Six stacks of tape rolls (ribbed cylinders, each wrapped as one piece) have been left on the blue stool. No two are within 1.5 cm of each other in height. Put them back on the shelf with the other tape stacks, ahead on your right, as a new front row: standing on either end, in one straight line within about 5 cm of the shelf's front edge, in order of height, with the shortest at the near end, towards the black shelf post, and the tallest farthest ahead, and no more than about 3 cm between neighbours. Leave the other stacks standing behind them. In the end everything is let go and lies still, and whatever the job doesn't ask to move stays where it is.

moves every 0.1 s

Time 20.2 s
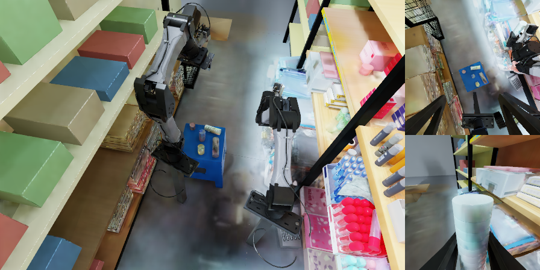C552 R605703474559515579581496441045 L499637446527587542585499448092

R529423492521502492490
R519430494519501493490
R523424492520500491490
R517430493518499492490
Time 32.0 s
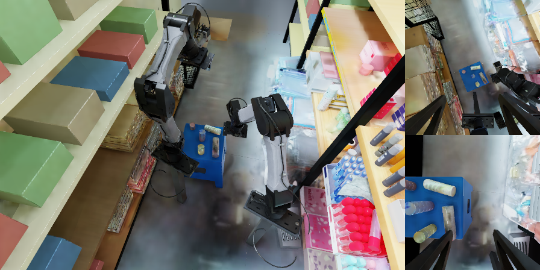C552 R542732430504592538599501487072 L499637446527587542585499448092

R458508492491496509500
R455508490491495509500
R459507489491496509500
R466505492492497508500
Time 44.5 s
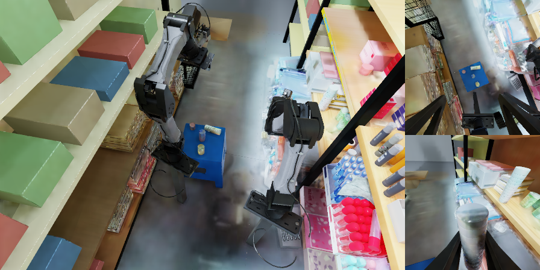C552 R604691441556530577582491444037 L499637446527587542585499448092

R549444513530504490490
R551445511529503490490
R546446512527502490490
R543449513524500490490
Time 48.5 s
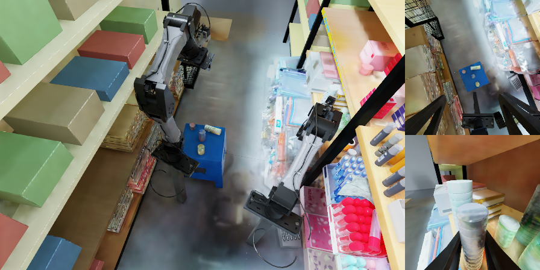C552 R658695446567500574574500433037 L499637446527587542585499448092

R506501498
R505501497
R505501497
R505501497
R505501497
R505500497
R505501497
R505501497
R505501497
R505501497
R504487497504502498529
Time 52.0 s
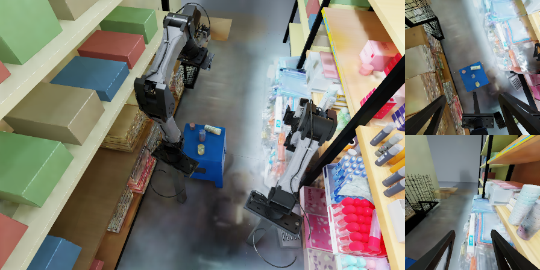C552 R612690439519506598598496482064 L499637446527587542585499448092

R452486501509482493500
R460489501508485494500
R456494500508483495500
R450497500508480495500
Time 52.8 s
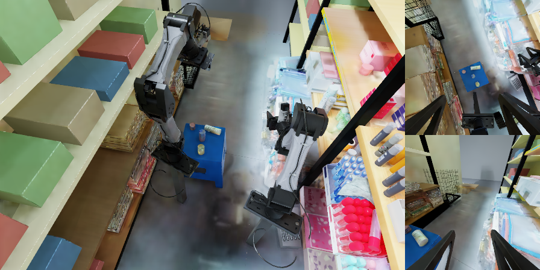C552 R589700440487510599599496514064 L499637446527587542585499448092

R449491503511477494500
R450491503512477494500
R449493502512477494500
R448497500511477495500
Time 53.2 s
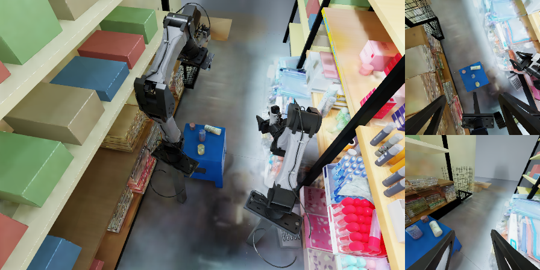C552 R576706441469512594595496532064 L499637446527587542585499448092

R448498500511478495500
R449500499511478496500
R461492499511483496500
R463495498510483497500
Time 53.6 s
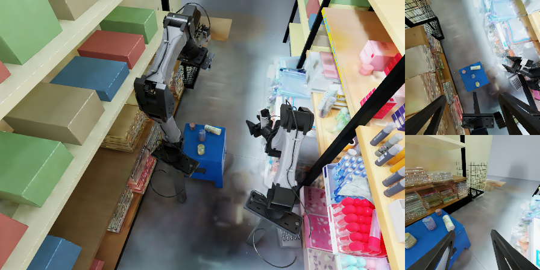C552 R565713440454514588588497547064 L499637446527587542585499448092

R462499498509483498500
R456508498506482498500
R460506496506484499500
R459506494506483499500
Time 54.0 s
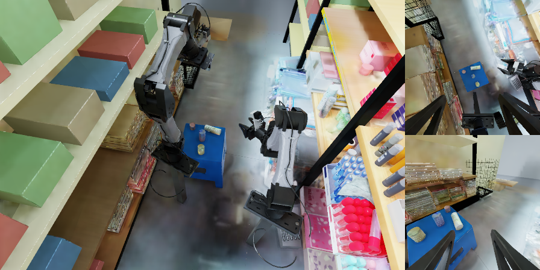C552 R556719440444515581582498557064 L499637446527587542585499448092

R459508495506483499500
R455513494505481499500
R461508493505484499500
R461509492505484499500
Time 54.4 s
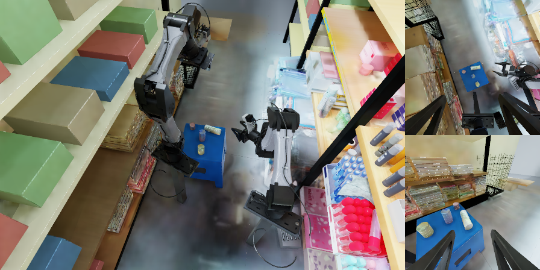C552 R546726439434517573574499567064 L499637446527587542585499448092

R460511492505483500500
R456516493505482500500
R462512491505484500500
R462512490504484500500
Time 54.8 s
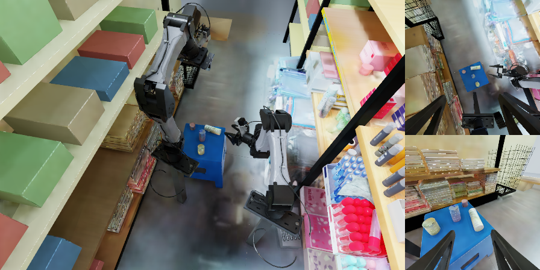C552 R536733438425518564565500576064 L499637446527587542585499448092

R461512491505484501500
R461511492505484501500
R459514489504484501500
R461513488504484501500
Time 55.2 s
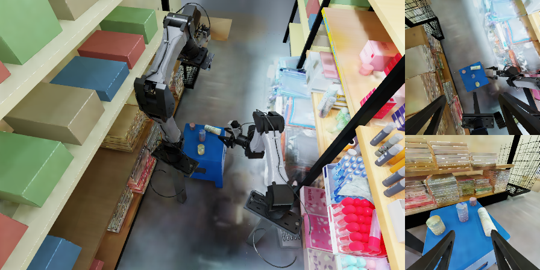C552 R527740437419519555556501583064 L499637446527587542585499448092

R470507491505487501500
R472506491505488501500
R474504491505489501500
R477501493506490501500
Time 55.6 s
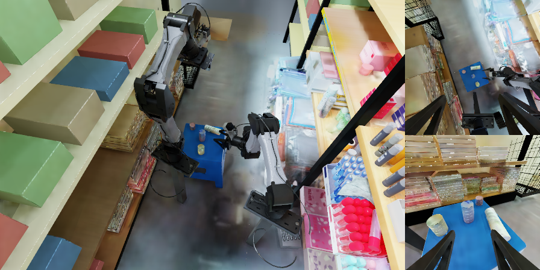C552 R521744437415519549550502586064 L499637446527587542585499448092

R477501491505490501500
R479501492505491502500
R482499493506492502500
R482499492506492502500
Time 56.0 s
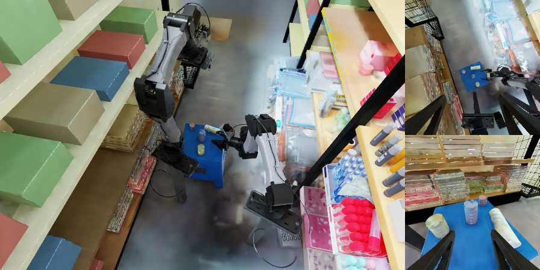C552 R518747436414519546547502588064 L499637446527587542585499448092

R482497492506492502500
R484494493506492502500
R488493496504494502500
R491493498503496501500
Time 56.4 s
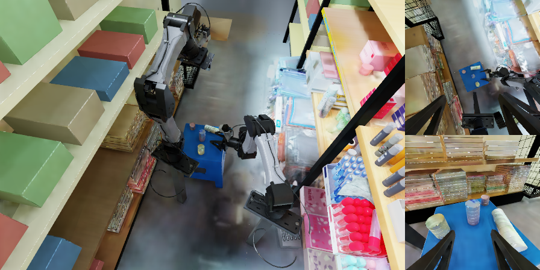C552 R516748436413520545546502589064 L499637446527587542585499448092

R493493501502498501500
R494491503502499501500
R494489504503499501500
R494488504504499501500
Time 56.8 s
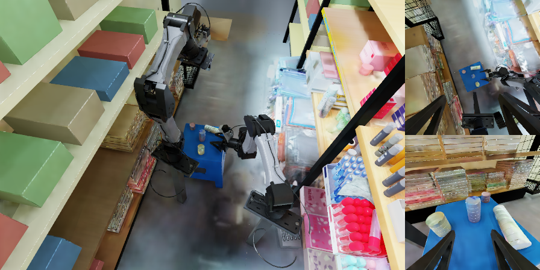C552 R517749436413522544546506588064 L499637446527587542585499448092

R494486505506498501500
R493484505507498501500
R493483505507498502500
R493483505508498502500
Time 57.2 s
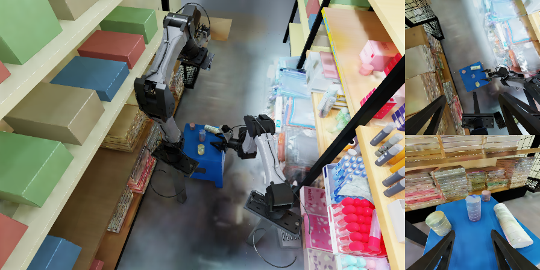C552 R517750435413523544546507588064 L499637446527587542585499448092

R493483506508498502500
R493482506508498502500
R493483505508498502500
R493483504507498502500
R494483504507498502500
R493484504507498502500
R493483504507498501500
R483483510509499502491
R472482516510500504491
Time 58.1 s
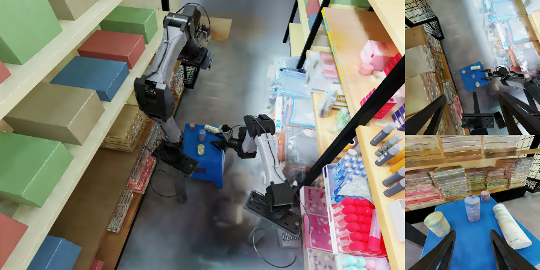C552 R516749437413522545547506588059 L499637446527587542585499448092

R464484519509500504495
R460491514506499503500
R465494510504499503500
R471495509504499503500
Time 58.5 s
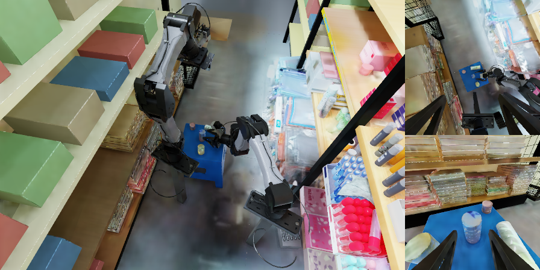C552 R505748442412519544545502589057 L499637446527587542585499448092

R481495507503500502500
R483495504503500502500
R482495503503499502500
R483494503504499503500
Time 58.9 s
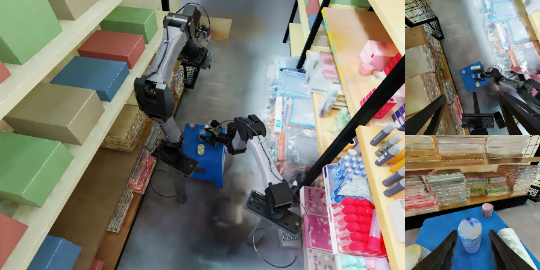C552 R502748445413519545546502589057 L499637446527587542585499448092

R482494502504498503500
R484495500504498503500
R486495500503498503500
R486493499504498503500
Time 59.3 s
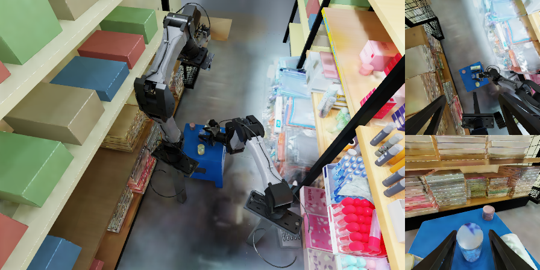C552 R500749446412519544545501589057 L499637446527587542585499448092

R485492499504498503500
R489493499504498502500
R493495499504498501500
R497496498503499501500
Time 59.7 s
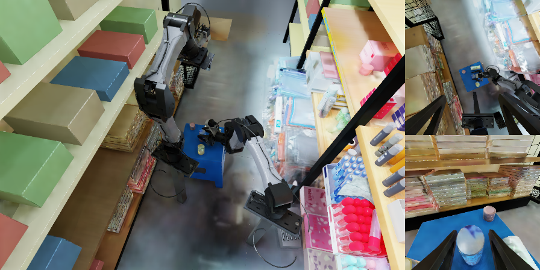C552 R499749446412520544545502589057 L499637446527587542585499448092

R496495499504499501500
R495493499505499502500
R494493498505498502500
R494492498506498502500
R494492499506499502500
R494493499506499502500
R494493499506499502500
R495492499506499502500
R495492499506499502500
R494492499506499502500
R494492498506498502500
R494492498506498502500
R494492498506498502500
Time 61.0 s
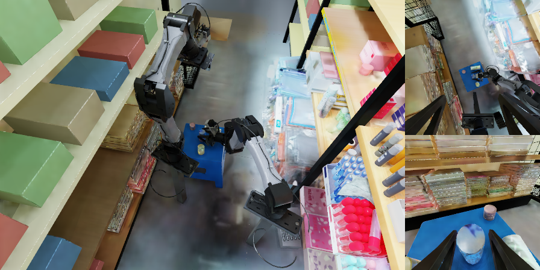C552 R499749446412520544545503589057 L499637446527587542585499448092

R494492499506499502460
R494492499506499502460
R496492500506499502463
R496492500506499502463
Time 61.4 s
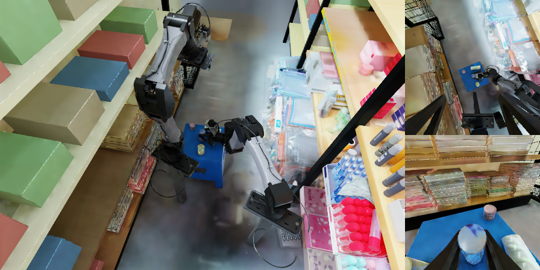C552 R499749446412520544545503589038 L499637446527587542585499448092

R496492500506499502463
R496492500506499502490
R496492500506499502490
R497492500506499502490
R497492500505499502490
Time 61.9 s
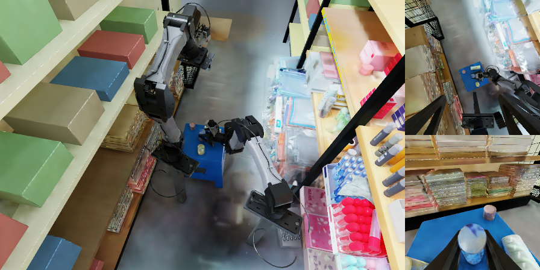C552 R499749446412520544545502589038 L499637446527587542585499448092

R497492500504499501490
R497492500504499501490
R497492501504499501490
R497492501504499501490
R497492500504499501490
R497492501504499501490
R497492501504499501490
R497492501504499501490
R495468505506502503490
R494445511508505504490
R505424512510512506490
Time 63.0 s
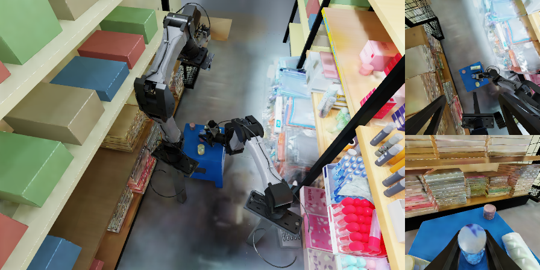C552 R499748445414520546548502588038 L499637446527587542585499448092

R504425514510511506490
R513410519514515507490
R510429518513512506490
R525433508509517506490
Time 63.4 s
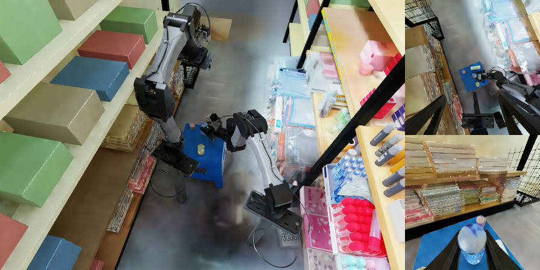C552 R502733447419515556557498582038 L499637446527587542585499448092

R537431505508522506490
R550429499507526506490
R539433507510521506490
R544432508511522507490
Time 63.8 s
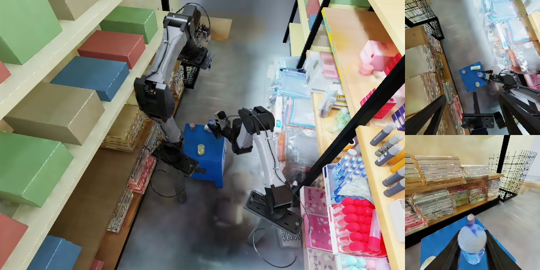C552 R514724444432516571572499569038 L499637446527587542585499448092

R543440504509521506490
R547445497507521505490
R547443499508521505490
R547444499509521505490
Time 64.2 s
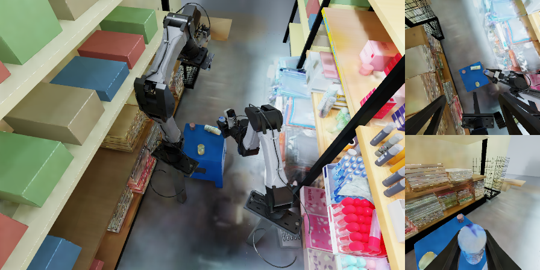C552 R527717442447517583584500554038 L499637446527587542585499448092

R547446497508521505490
R548449496508520505490
R535454499509515505490
R536455498509515504490
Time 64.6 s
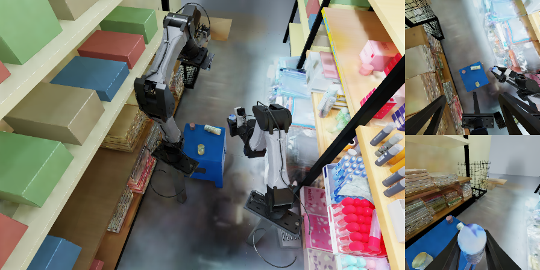C552 R539711440462516591592500539038 L499637446527587542585499448092

R538457495508516504490
R545455492507518504490
R536456496508515504490
R537461495507515503490
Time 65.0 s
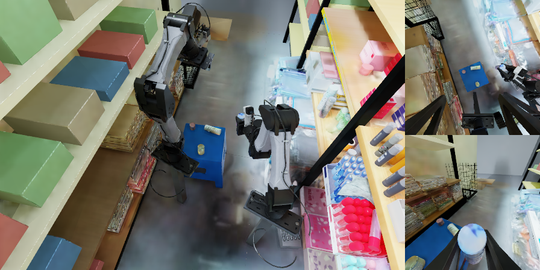C552 R550706438475516595597501525038 L499637446527587542585499448092

R539468492504516503490
R545472489501518503490
R550469489502520503490
R549470489502520502490
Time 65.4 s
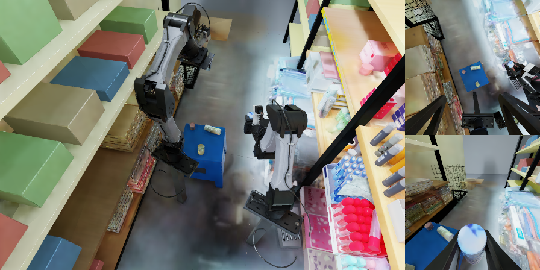C552 R562702436491517598600501509038 L499637446527587542585499448092

R549472487502519502490
R535477490502514502490
R536477489502515502490
R538477488502516503490
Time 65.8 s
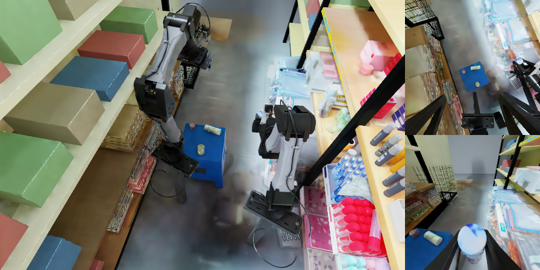C552 R574698434505518598600500494038 L499637446527587542585499448092

R545474486502518503490
R536475488503515502490
R534474490504514502490
R535474491504515502490
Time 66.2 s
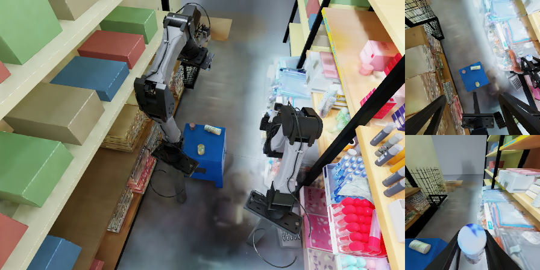C552 R585694432519518596598501480038 L499637446527587542585499448092

R541470491505516502490
R538469492506515501490
R538468492507515501490
R540468491507516501490
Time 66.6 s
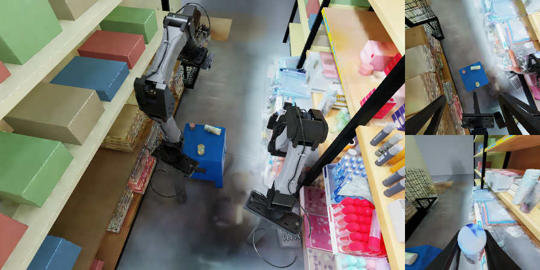C552 R596692429533519593594501467038 L499637446527587542585499448092

R546464490507518501490
R537464493508515501490
R537464493508515500490
R539466492508515500490
